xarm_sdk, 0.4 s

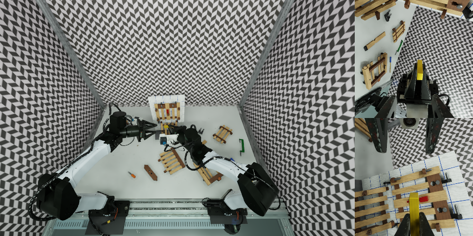R 346 -12 250, 76 63 -14, 31 -17 93, 9. L 324 67 266, 34 -88 -33, 35 -21 91, 39. Camera -113 -59 887, 63 1 -77, 0 -100 -1
right.set_servo_cartesian([346.3, -12.5, 250.4, 98.3, -19.2, 126.9])
right.set_gripper_position(87)
left.set_servo_cartesian([324.4, 67.5, 265.6, 110.1, 13.9, 26.1])
left.set_gripper_position(364)

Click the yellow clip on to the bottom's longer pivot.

right.set_servo_cartesian([345.8, -12.1, 258.2, 97.3, -19.4, 127.4])
right.set_gripper_position(0)
left.set_servo_cartesian([327.3, 62.6, 279.6, 108.1, 11.6, 25.0])
left.set_gripper_position(368)
